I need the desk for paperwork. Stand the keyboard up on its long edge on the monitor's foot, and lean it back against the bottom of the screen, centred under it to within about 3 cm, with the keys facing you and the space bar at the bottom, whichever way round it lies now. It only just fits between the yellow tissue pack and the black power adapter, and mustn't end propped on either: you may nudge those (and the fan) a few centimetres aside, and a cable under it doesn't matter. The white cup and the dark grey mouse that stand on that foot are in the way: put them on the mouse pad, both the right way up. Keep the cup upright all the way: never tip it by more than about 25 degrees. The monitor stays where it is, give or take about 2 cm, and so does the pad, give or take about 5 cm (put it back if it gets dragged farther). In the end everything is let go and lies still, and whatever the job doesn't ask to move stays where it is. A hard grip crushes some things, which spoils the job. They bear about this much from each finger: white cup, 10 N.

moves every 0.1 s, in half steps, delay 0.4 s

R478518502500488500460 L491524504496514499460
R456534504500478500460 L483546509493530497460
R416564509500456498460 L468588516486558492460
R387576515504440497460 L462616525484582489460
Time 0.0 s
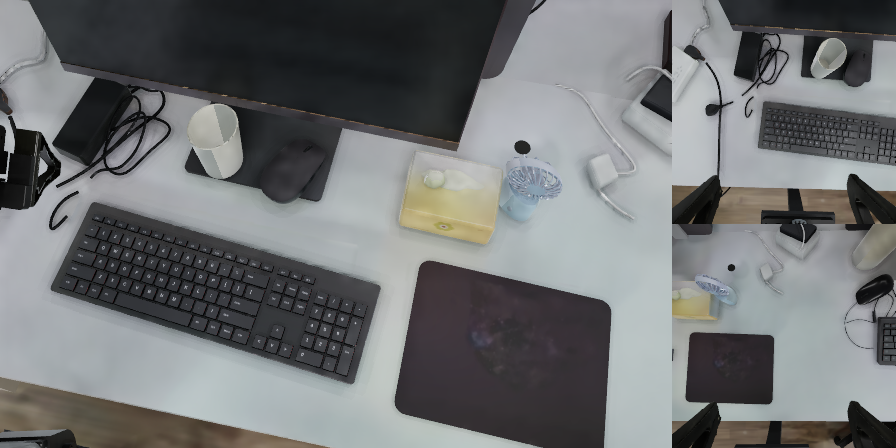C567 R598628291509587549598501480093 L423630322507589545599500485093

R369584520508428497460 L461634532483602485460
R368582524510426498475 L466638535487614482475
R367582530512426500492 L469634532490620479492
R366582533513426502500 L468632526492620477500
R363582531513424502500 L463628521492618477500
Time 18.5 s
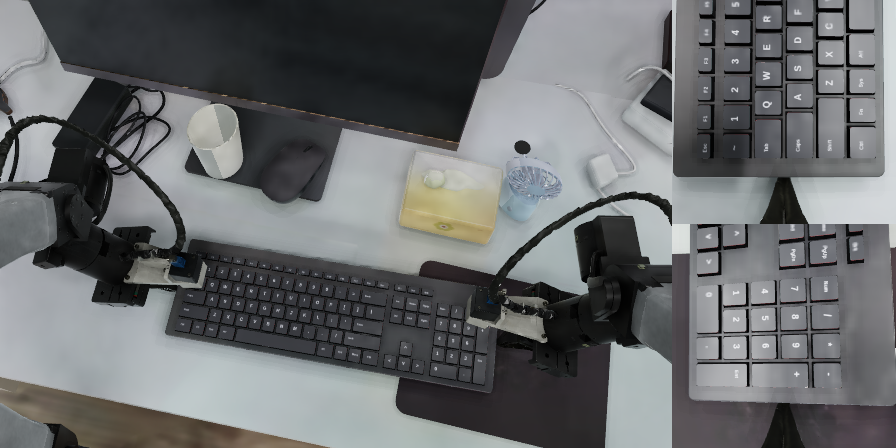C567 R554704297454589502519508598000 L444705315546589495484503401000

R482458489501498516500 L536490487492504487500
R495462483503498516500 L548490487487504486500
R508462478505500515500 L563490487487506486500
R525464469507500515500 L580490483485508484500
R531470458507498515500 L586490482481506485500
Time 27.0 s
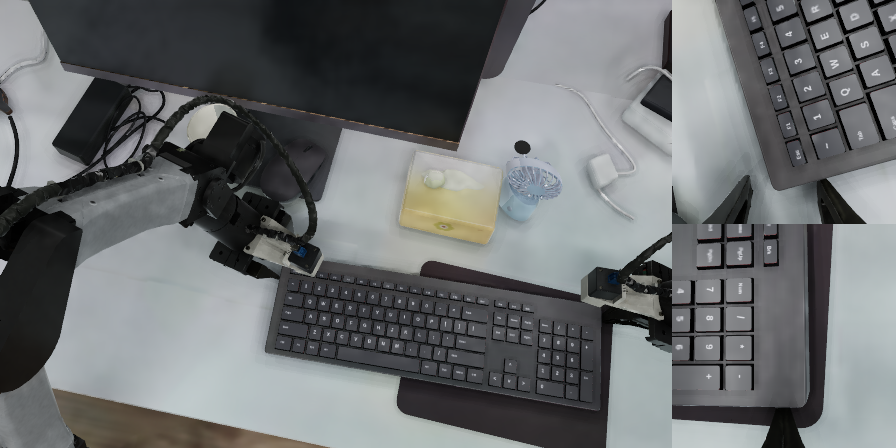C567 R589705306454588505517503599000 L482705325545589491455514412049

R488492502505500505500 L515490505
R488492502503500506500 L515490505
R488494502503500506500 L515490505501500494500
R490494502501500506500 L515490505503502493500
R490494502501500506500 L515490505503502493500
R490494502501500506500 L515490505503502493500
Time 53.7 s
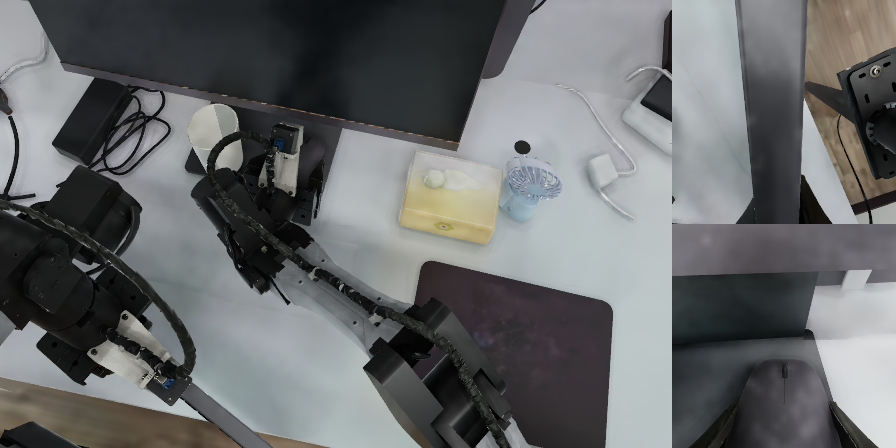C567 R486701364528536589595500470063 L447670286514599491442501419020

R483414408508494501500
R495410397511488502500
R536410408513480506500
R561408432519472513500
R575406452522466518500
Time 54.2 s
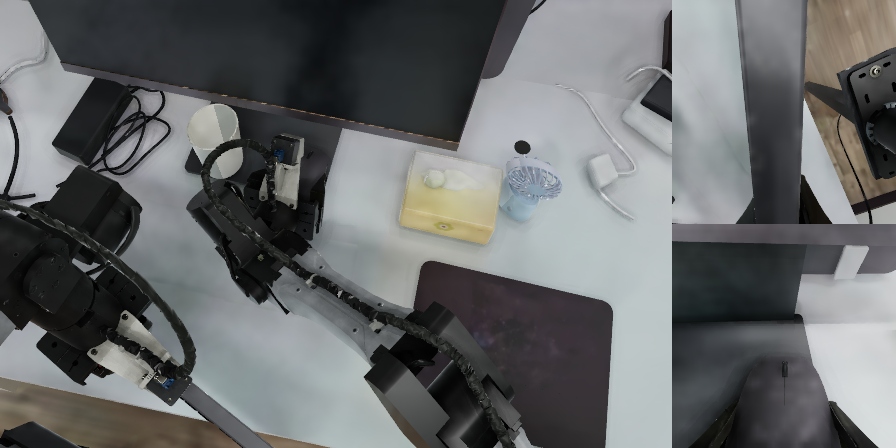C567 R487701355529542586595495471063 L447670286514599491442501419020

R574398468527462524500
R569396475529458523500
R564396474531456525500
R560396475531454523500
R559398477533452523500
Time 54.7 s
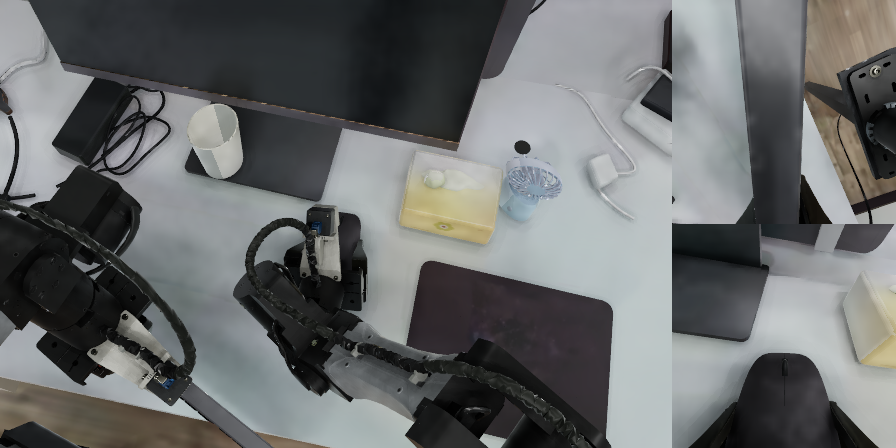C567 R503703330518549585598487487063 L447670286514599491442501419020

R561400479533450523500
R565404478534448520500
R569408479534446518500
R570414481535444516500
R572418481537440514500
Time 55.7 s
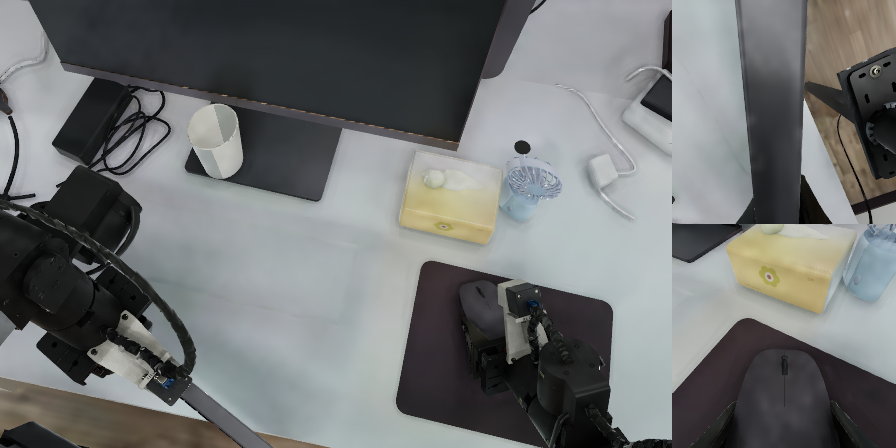C567 R552702305471554579595507530063 L447670286514599491442501419020

R489502496533452490500
R488512502528468489500
R493508505520484488500
R499504508512492490500
R503504506506498491500
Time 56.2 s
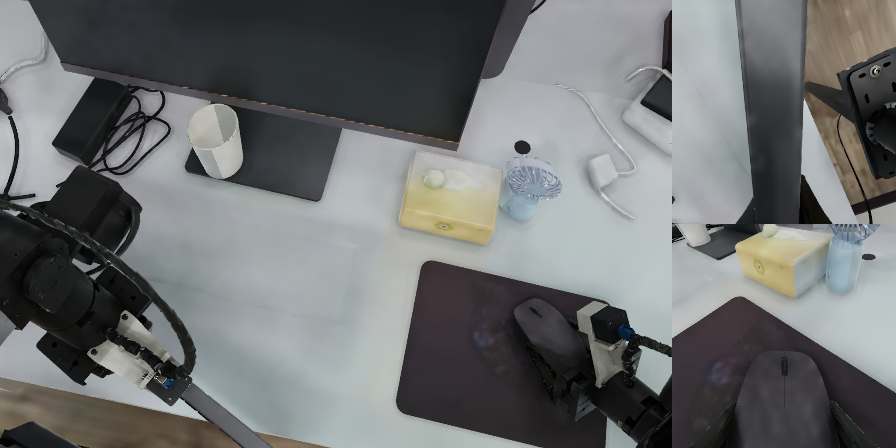C567 R568701300448545573584512553063 L447670286514599491442501419020

R503504506504500491500
R503504506502500491500
R505506505502500491500
R505506505502500491500
R505504505501502492500
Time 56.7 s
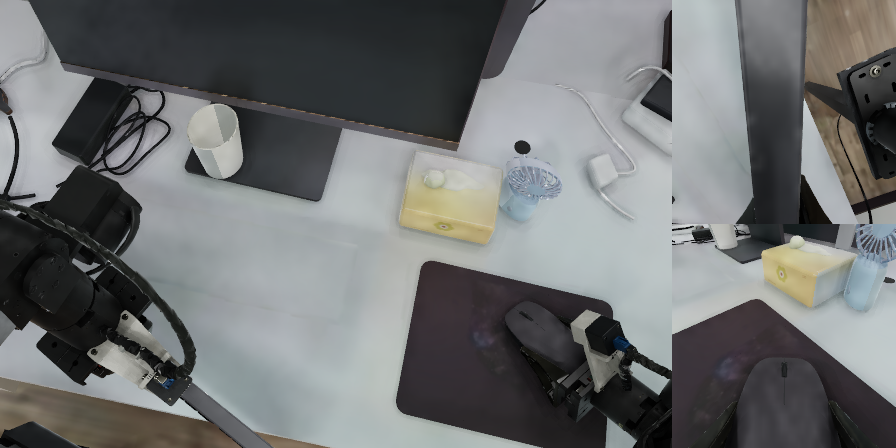C567 R566702300441538571578505562063 L447670286514599491442501419020

R505504505
R503502506
R505502505
R505502505
R505502503
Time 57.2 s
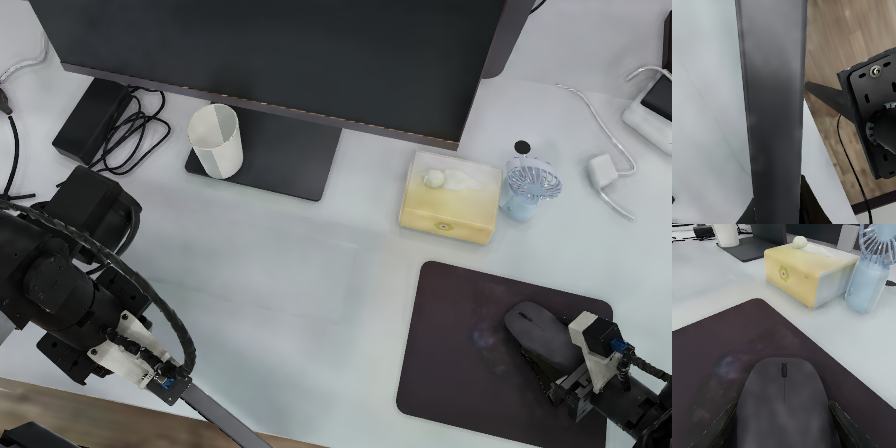C567 R566702300441538571577502563063 L447670286514599491442501419020

R505502505
R505502505498502498530
R505502503498502500530
R503492506504500499519
R504488509508500499500
R506488509508502499500
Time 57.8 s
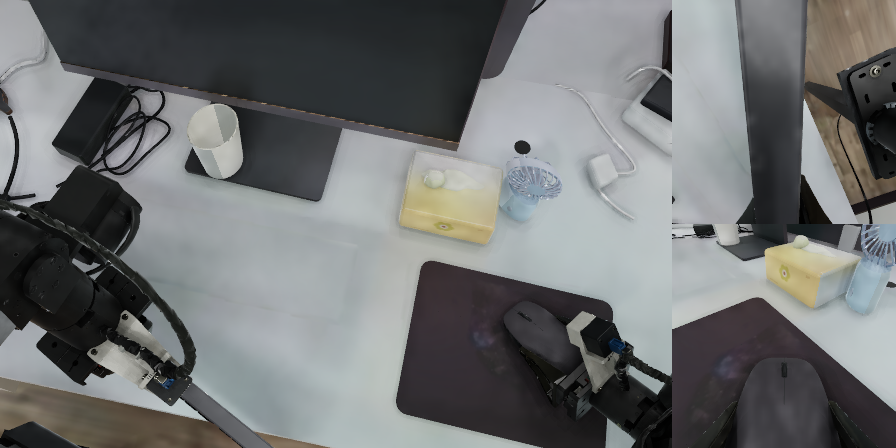C567 R566703299442540571578502563068 L447670286514599491442501419020

R506488509506502499500
R503488508506500499500
R503488508506500501500
R513470494506500501500
R521452480506498501500
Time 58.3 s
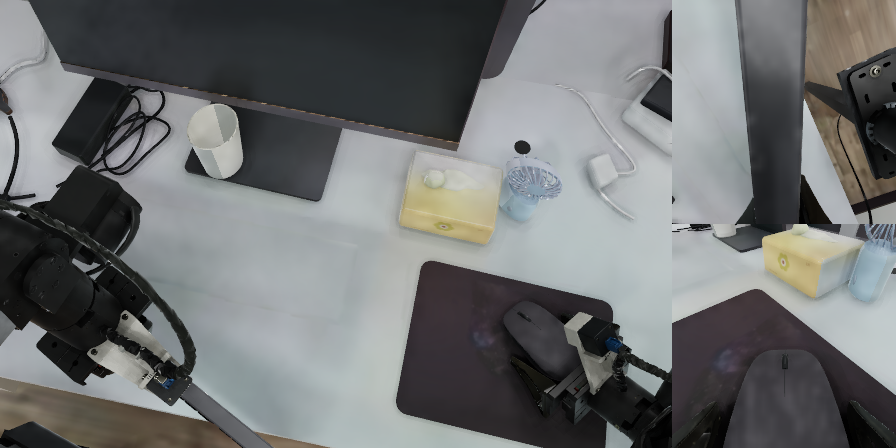C567 R566704299442542570578503562092 L447670286514599491442501419020

R496432478506500501500
R460426479503500504500
R397456503497502507500
R365484529490510510500
R356500557490522510500
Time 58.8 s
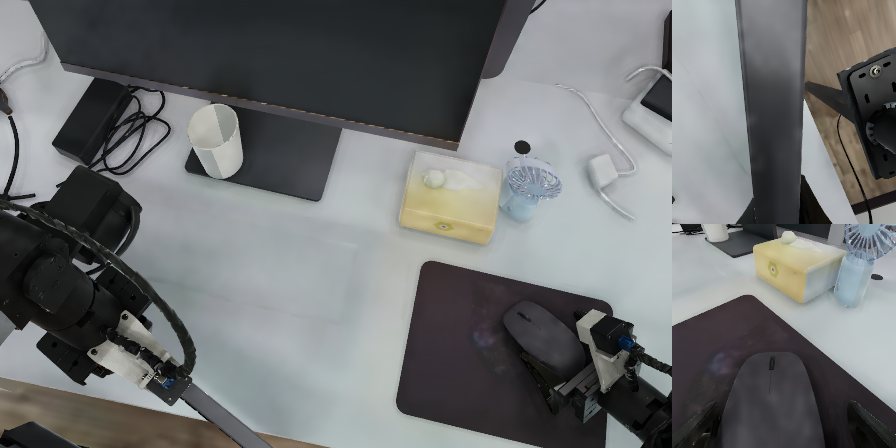C567 R570699300446541574581500559092 L447670286514599491442501419020

R373488582499536506500
R381464607511544506500
R380450622518548507500
R375452616516546509500
R371462607514544508500
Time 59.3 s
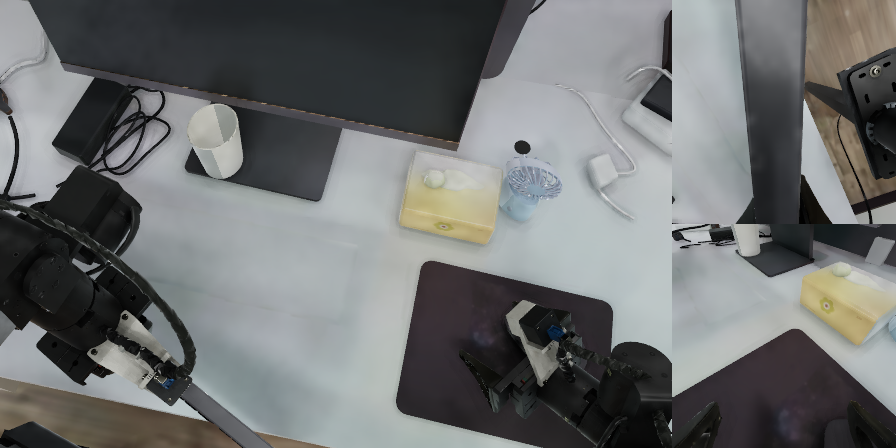C567 R544694300441544568576502564092 L447670286514599491442501419020

R370472601509542504500
R367484593504540501500
R366492590500538500496
R367500585498536498500
R372508578497532496500
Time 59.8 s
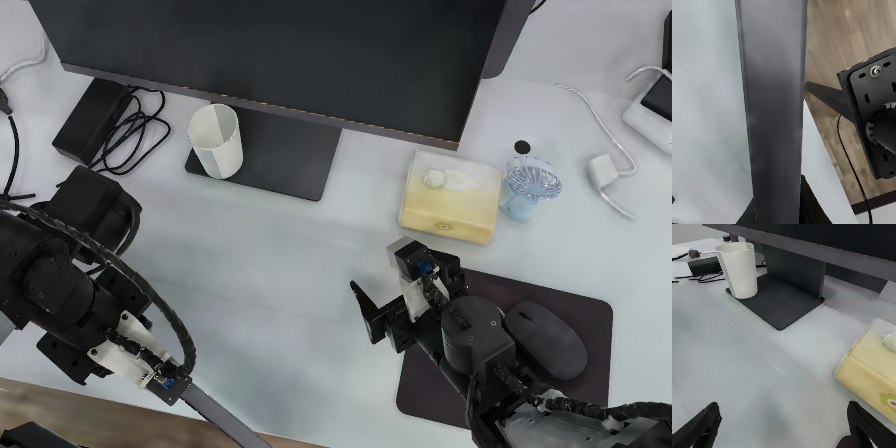C567 R511687320452536580586500551092 L447670286514599491442501419020

R375514574497530494500
R395520560495526493500
R413522548494522491500
R445526532494518489500
R464526523494514489500
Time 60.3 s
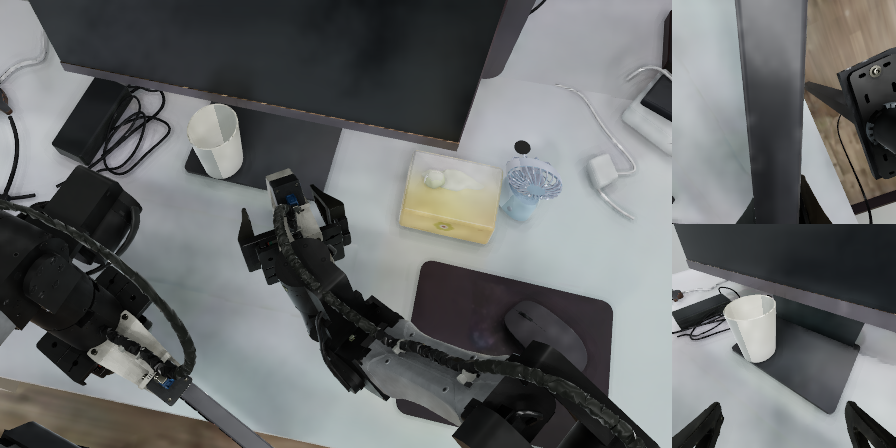C567 R478681339465530589593502536089 L447670286514599491442501419020

R485528509494510491500
R496528501495506493500
R499524496497504494500
R495518497
R493514497
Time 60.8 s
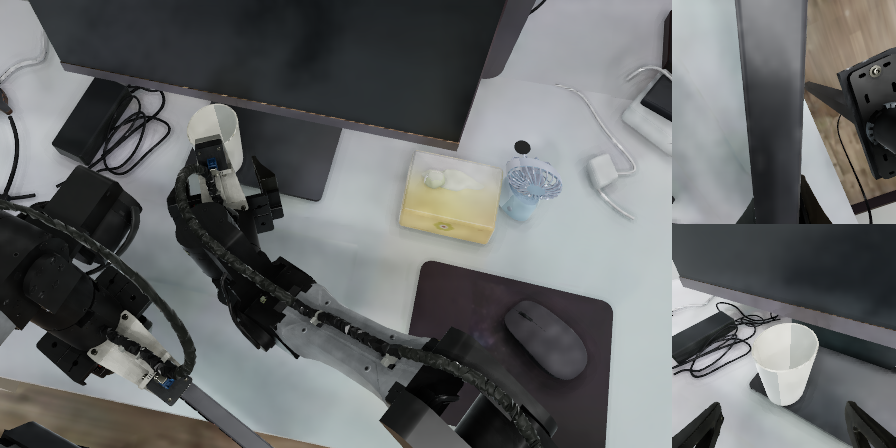C567 R461681349475530592597501526089 L447670286514599491442501419020

R493514497
R493512497
R496506499
hold
R498494502
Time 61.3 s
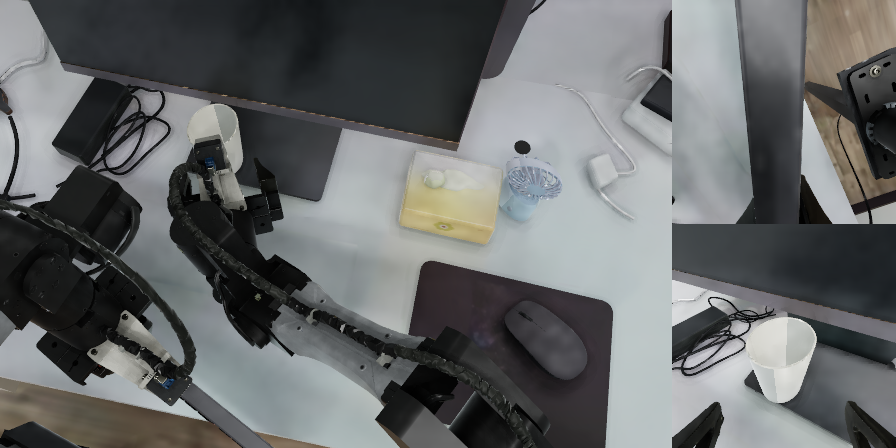C567 R462683349478532592597500523089 L447670286514599491442501419020

R500494502
hold
hold
hold
R496508523
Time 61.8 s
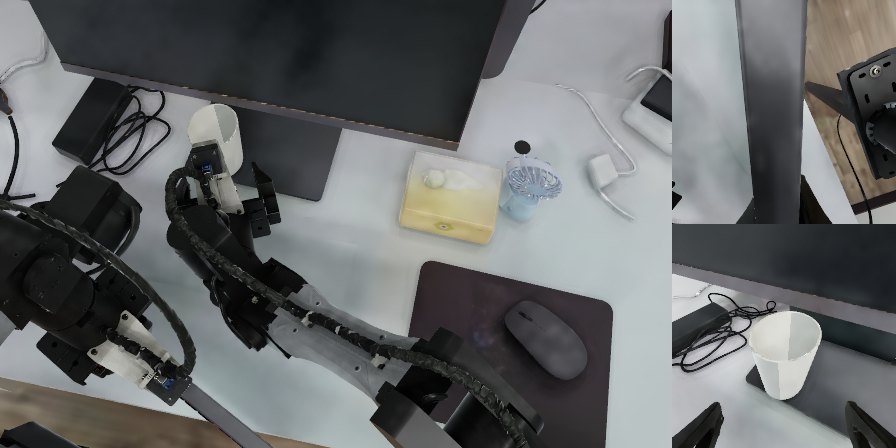C567 R461684348478533592597499523089 L447670286514599491442501419020

R490516545
R487528563
R490542569497498494500
R498546569495498493500
R500544565494496491500
R498538553495496493495
R494534544495494493495
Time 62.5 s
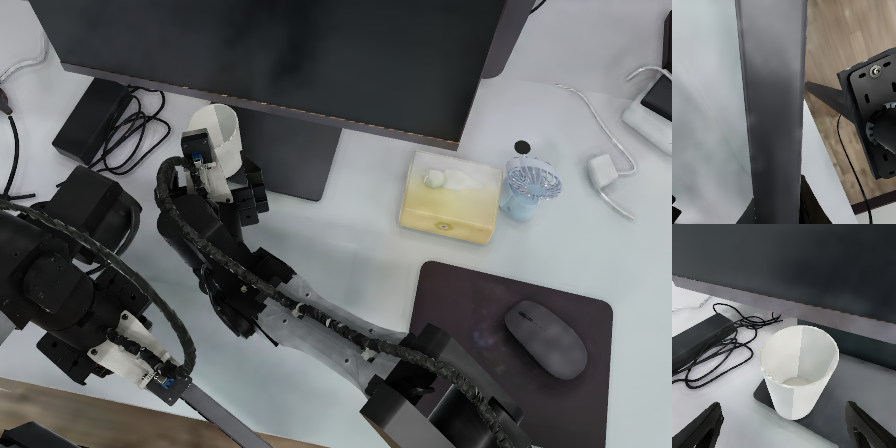C567 R456684354477530593597502523089 L447670286514599491442501419020

R496530525492494491495
R500526512492494491495
R505524503492496491495
R505516503495496493495
R503514504497496494495
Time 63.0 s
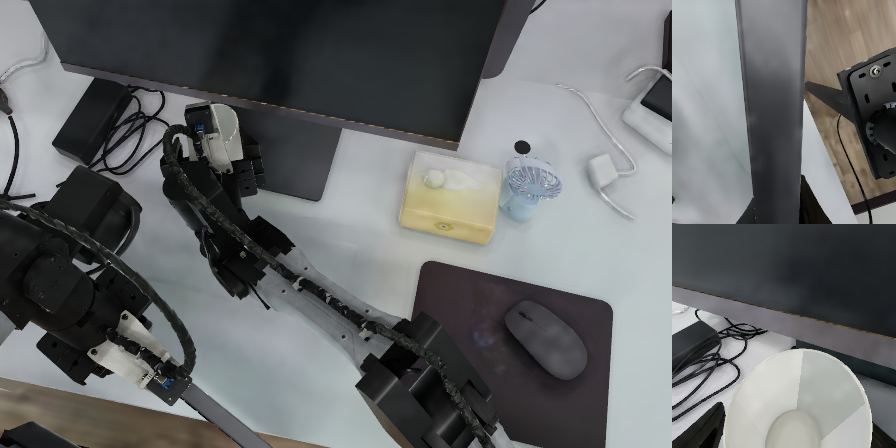C567 R455689366478529593597502522084 L447670286514599491442501419020

R503514504497496494495
R503514504497496496495
R503512504498498498495
R502506502500498500495
R500502500500500500495
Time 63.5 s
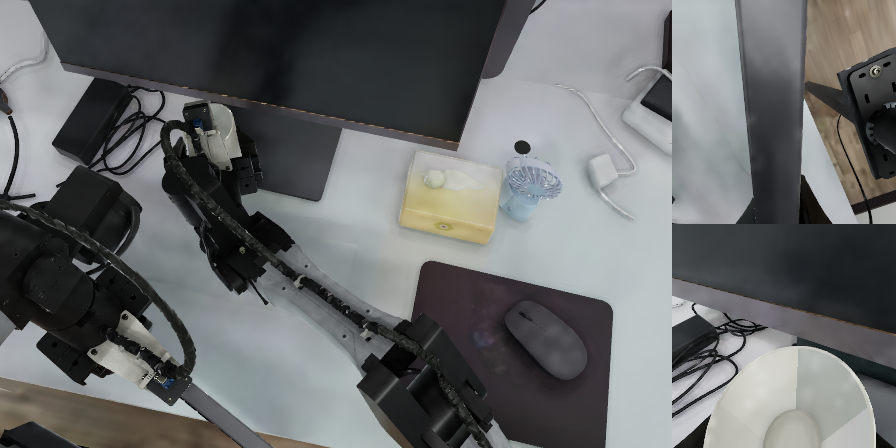C567 R455690366478532592597500523075 L447670286514599491442501419020

R498500498500500500495
R498500498500500500495
R500500498500500500495
R500500500500500500495
R500500500500500500495
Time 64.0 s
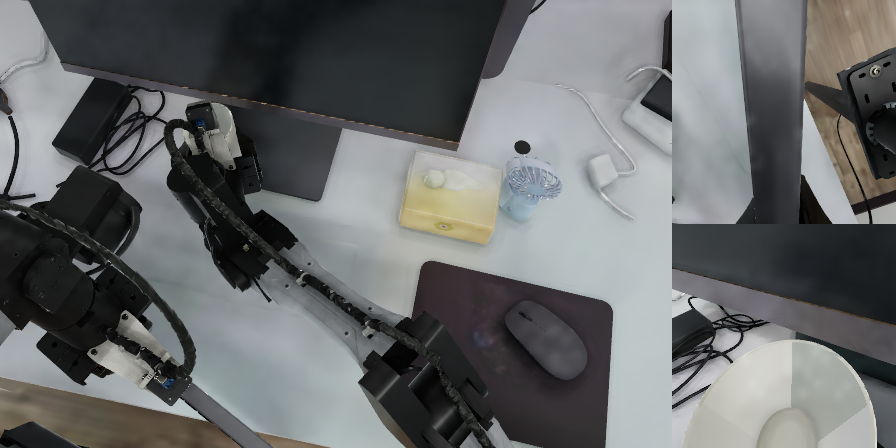C567 R456692367477533592597499524067 L447670286514599491442501419020

R500500500500500500509
hold
hold
hold
R501486496
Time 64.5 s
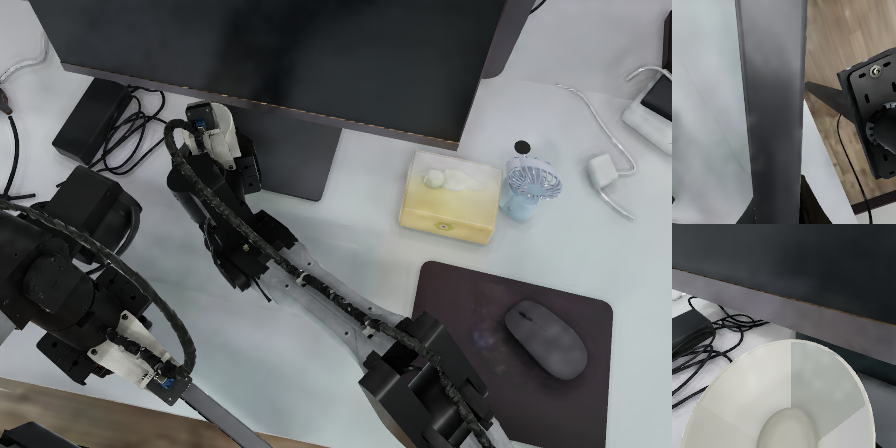C567 R456692367477533592597499524066 L447670286514599491442501419020

R503474493
R506462477
R511450461
R519432440
R519414425
R531400415507504507500
R541386413510506512500
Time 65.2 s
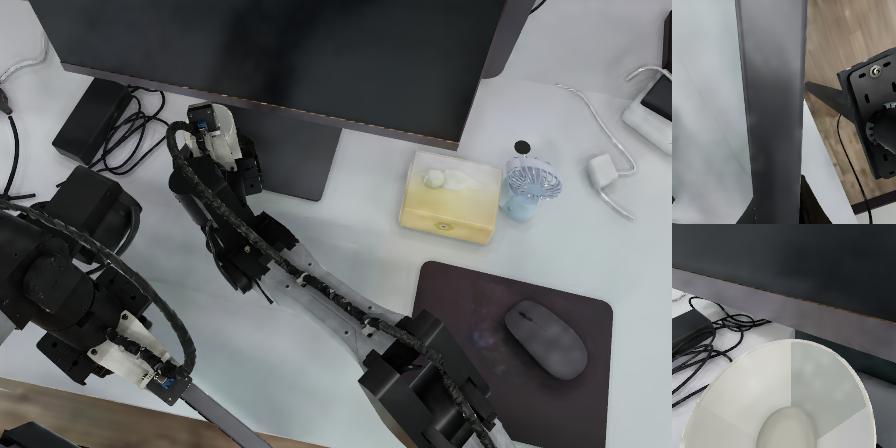C567 R456692366477533591597499525066 L447670286514599491442501419020

R569384420515508518500
R589386433518510521500
R607398440518512523500
R612410445518512523500
R614420445518510523500
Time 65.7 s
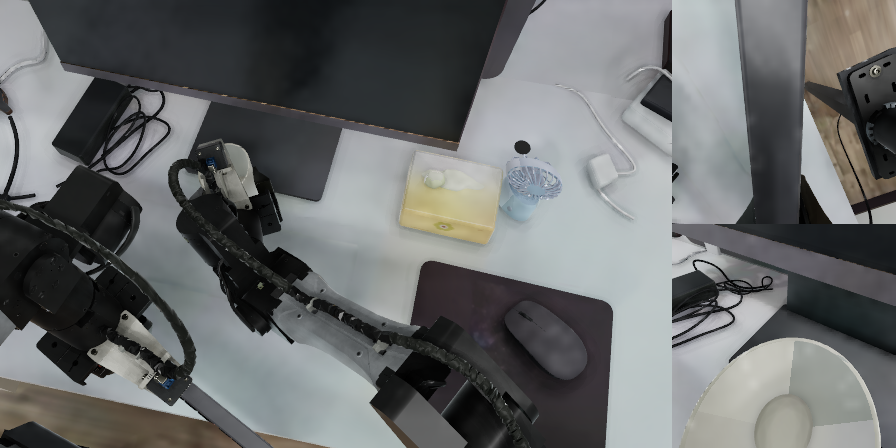C567 R465691349479542588596491527066 L447670286514599491442501419020

R619424448518512523500
R621428451518512521500
R617432452518510521500
R619442450518510521500
R619452450516508519500
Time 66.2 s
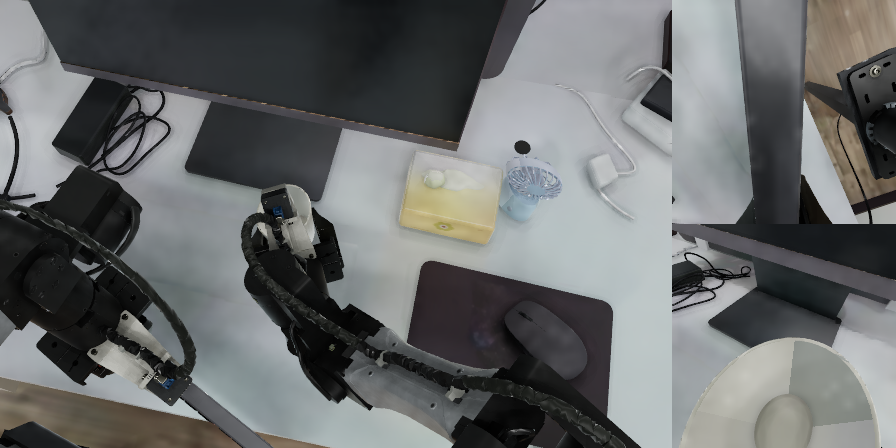C567 R486687332481542589596491525066 L447670286514599491442501419020

R617460450515506518500
R617466450515504518500
R613472453517504515500
R609478454517502515500
R575490468517500513500
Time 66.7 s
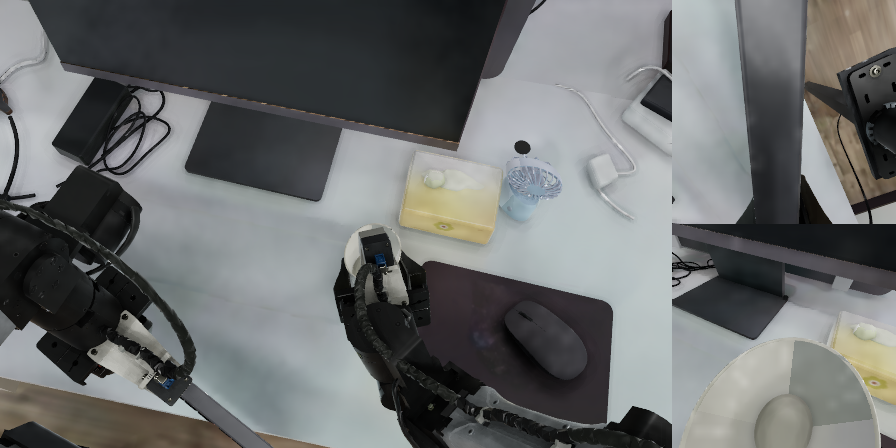C567 R513687319485540590598493519066 L447670286514599491442501419020

R543502482517498513500
R510502498517496513500
R497504505516496511500
R496500501512496508500
R497498494505496505500
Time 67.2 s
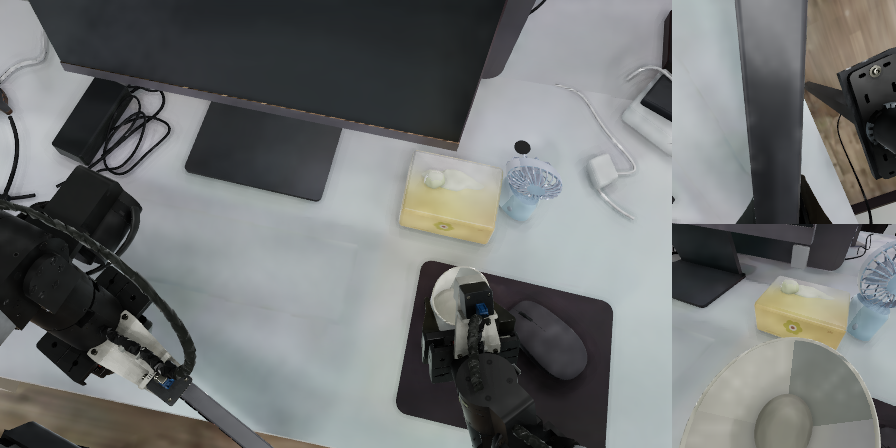C567 R538692309489540591599495514066 L447670286514599491442501419020

R498498490
R498498490
R500498490
R502498491
R502498491
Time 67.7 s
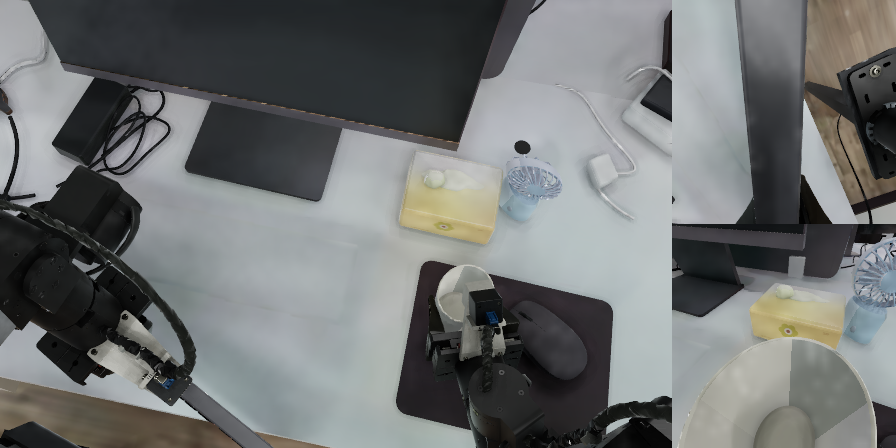C567 R538693310488532594599499514066 L447670286514599491442501419020

R501498496
hold
hold
hold
R502500500502502500527 L507500525502494500490
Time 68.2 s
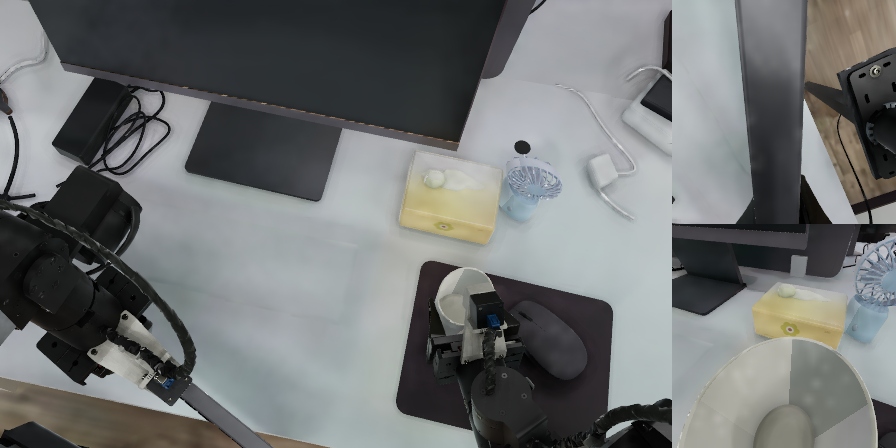C567 R538693309486533593599500515066 L447670286514599491442501419020

R500500500502502500527 L514500552502488500490
R500498502502502502515 L527500593506480497490
R500496502 L537496627511472496490
R503476483 L543494647517468493490
R507456462 L544494651517466493490
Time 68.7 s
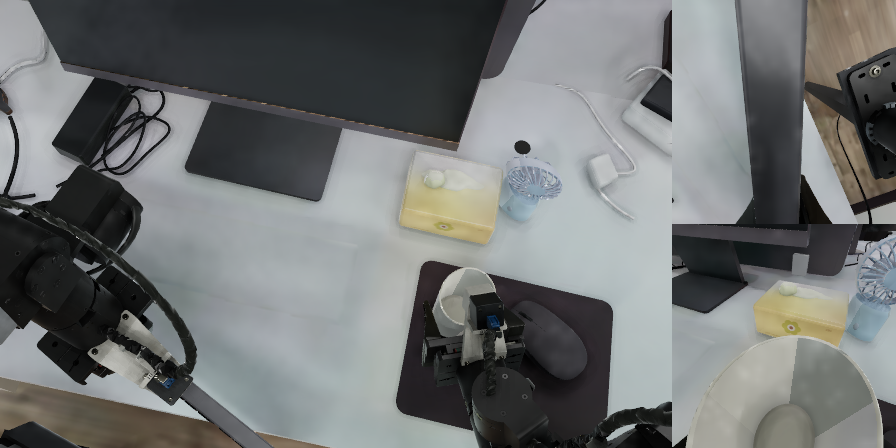C567 R538694309485533593599499516084 L447671287514598489442499419020

R518414444492500499500 L541494647517466495490
R530386440479502498500 L539494645515464495490
R544390449460504491500 L535492638515466495490
R551428456435502479500 L533492634513466496490
R550480460424500471500 L524490609513472496490
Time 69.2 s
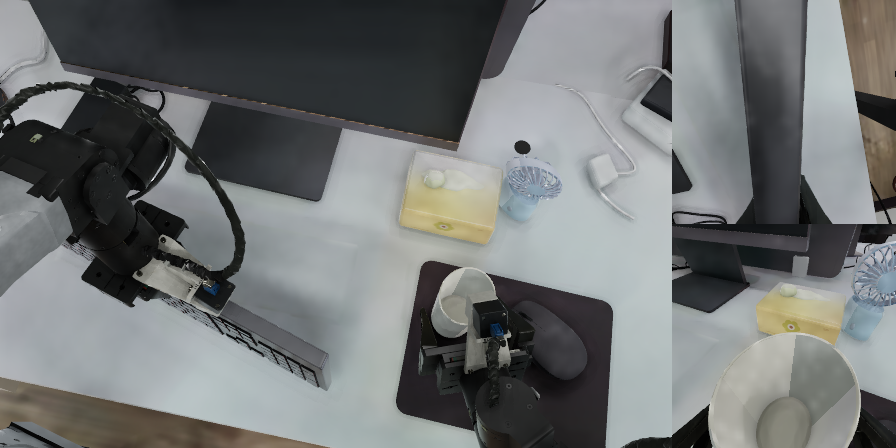C567 R538689305484532593599499517092 L454672308515599492455499411020

R551496456426500473500 L518490586512476498490
R538510454444498482500 L506488554510484498490
R523530459459496487500 L500486533508488499490
R512546467470496491500 L498486523508492499490
R507528480481498495500 L498486521508494499490
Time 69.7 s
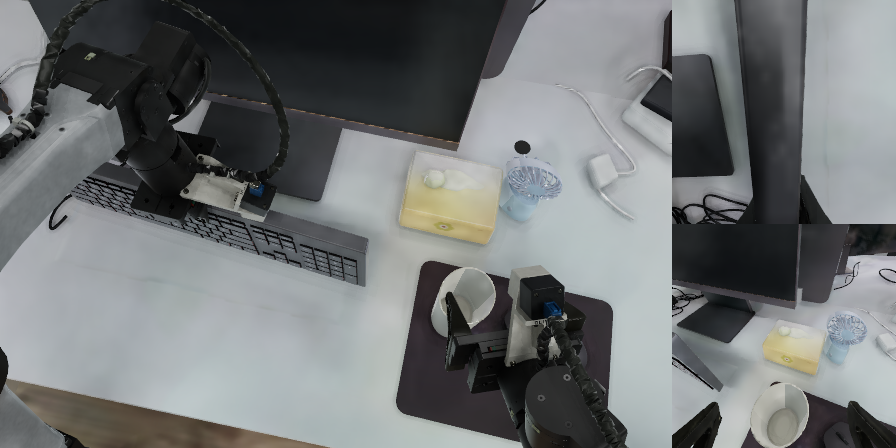C567 R542661302485539591599503515092 L461674331517598498471503404020

R502508491492500499500 L498486521508494499490
L498486521508496499490
R500492500 L497488519508496499490
R499488504 L498492513506498499490
R499488504 L499496508
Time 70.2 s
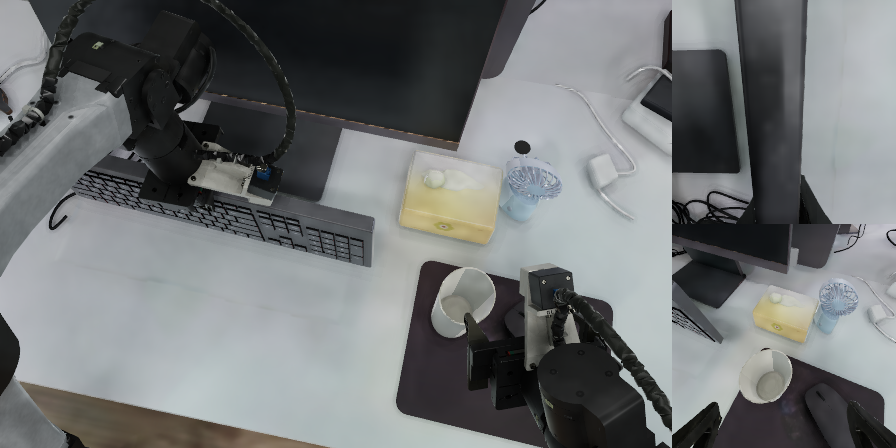C567 R546664297488558581599498516092 L462674334517598500475504403020

R499490504 L501498506
R498496502 L503498506
L503498504
hold
hold
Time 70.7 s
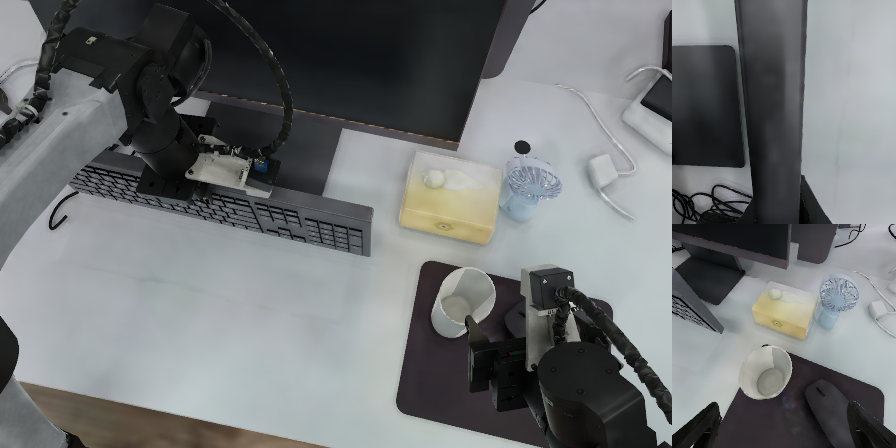C567 R546664296488559580599499516092 L461673336518598502477506403020

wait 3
L508502519504500499490
L515504536508500501490
L525508558512500500490
L531516570512500500490
L534522575514500499490
L536520575514502499490
L531524557512502500490
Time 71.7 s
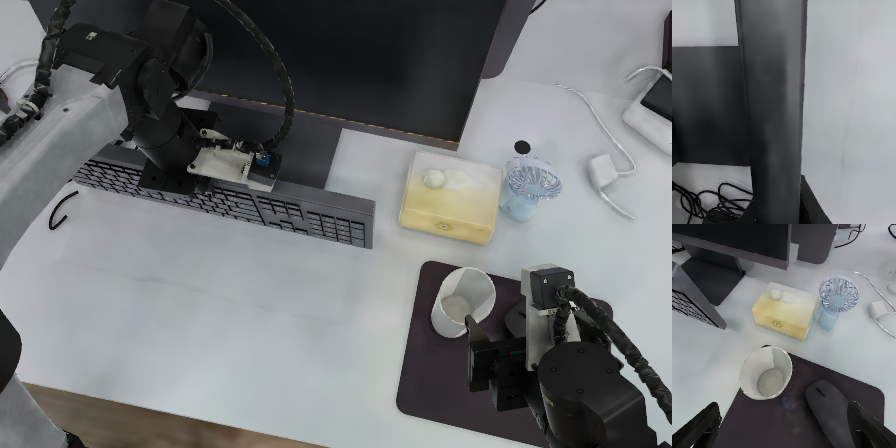C567 R546664296487559580599499516092 L462672339518598505477509403020

L526526544512502500490
L518530523508502501490
L514534512
L511538504
L508544497
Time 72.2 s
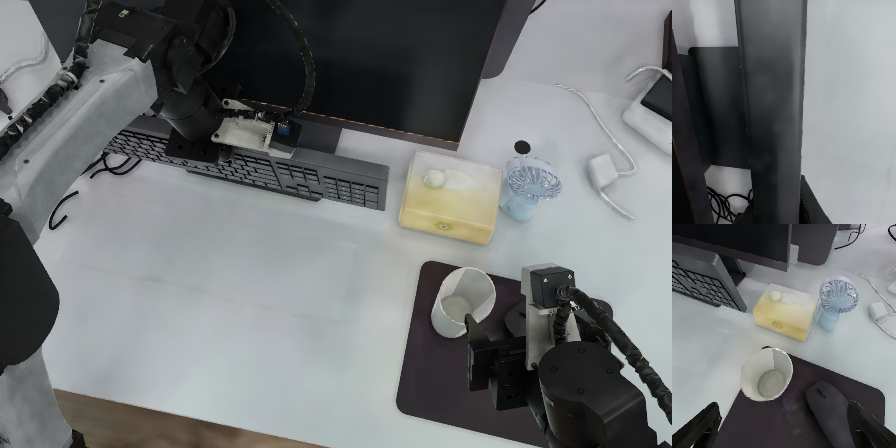C567 R546663296487559580599500516092 L467675352518598512478516404020

L507538495
L508528499
L508522499
L506520499
L508520499
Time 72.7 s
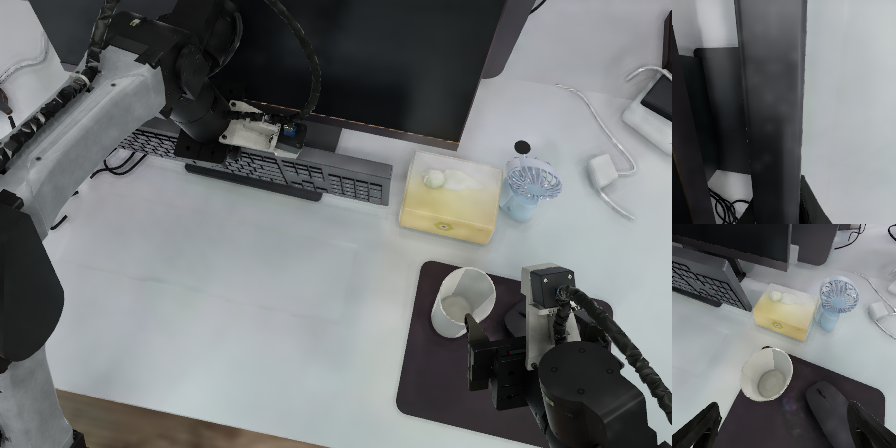C567 R546663297487558580599500516092 L468679354518597515477519404020

L506520499
L506518497
L506518497
L506516499
L506516499
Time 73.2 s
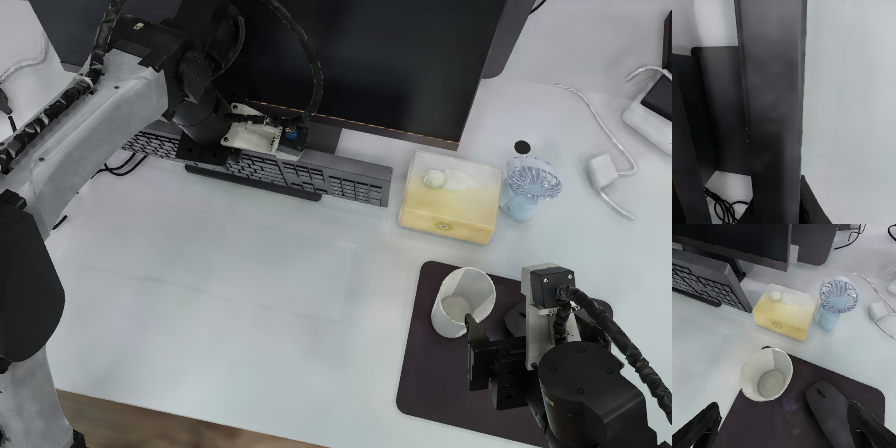C567 R546663297487558580599499516092 L468679354518597515478519404020

L506516499
L506516499
L506516499
L506516499
L506516499
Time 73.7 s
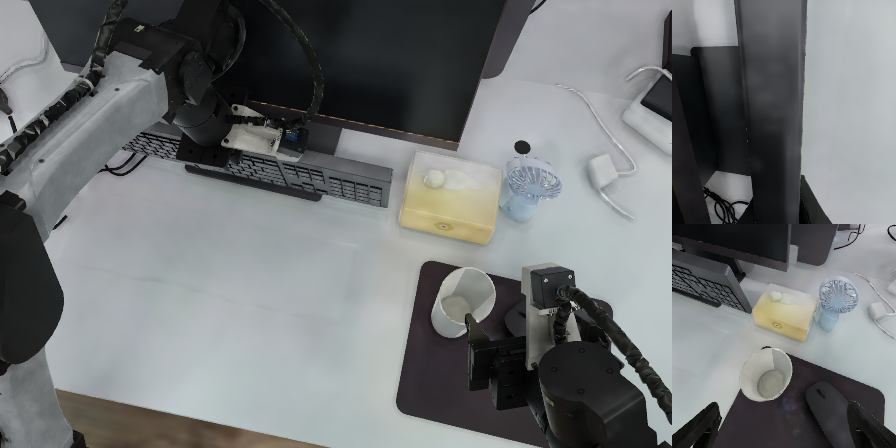C567 R546663297487558580599499516092 L468680354518597516477519405020

L506516499
L506516499
L504508499498502498514
L502500498498502498506
L500494502498502498505
L498492498496500501500
L498490502498500500500
L499488508502500500500
L500488512506502499505
L501488516510500498505
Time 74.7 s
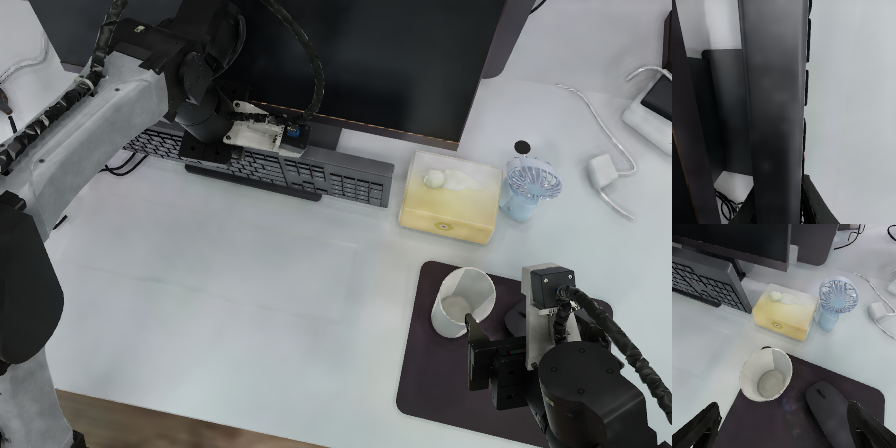C567 R546663297487558580599499516092 L469679355519596518478523405027

L499488516512500498507
L496488513514500499505
L494488509514500499507
L493482507514500501505
L492476510516500501505
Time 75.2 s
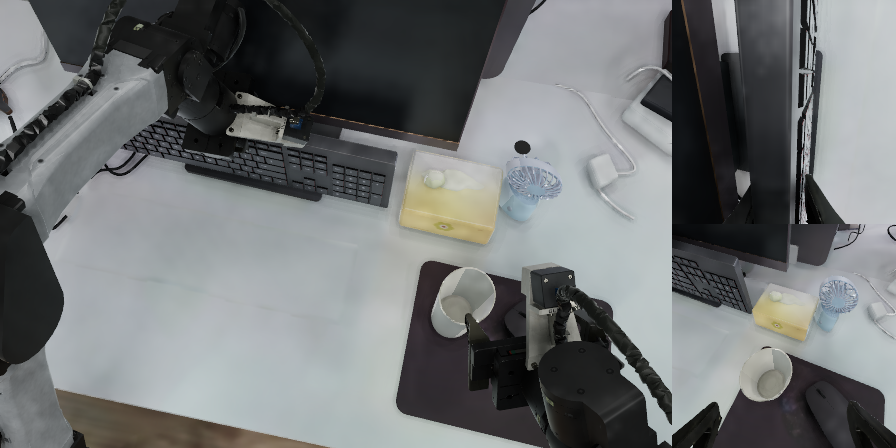C567 R546663297487558580599499516092 L470677359522594525478529407032

L492472510516500501500
L491472506518500501500
L491472506518500501500
L491456504516500501500
L490442500515500503500
